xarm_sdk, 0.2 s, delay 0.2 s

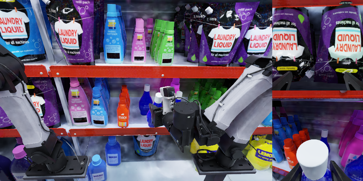R 139 -63 189, 95 30 -3, 30 -95 2, 51. L 110 588 225, 83 -1 -56, 2 100 0, 92. Camera -326 40 519, 87 -3 -49, -3 -100 1
right.set_servo_cartesian([138.7, -63.3, 189.2, 148.1, -87.7, 49.2])
right.set_gripper_position(470)
left.set_servo_cartesian([110.2, 587.7, 225.1, 179.6, 56.0, 178.7])
left.set_gripper_position(850)

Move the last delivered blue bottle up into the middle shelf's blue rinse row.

right.set_servo_cartesian([193.2, -49.2, 172.0, 206.3, -87.6, -17.0])
right.set_gripper_position(90)
left.set_servo_cartesian([110.4, 587.5, 225.4, 179.6, 56.0, 178.6])
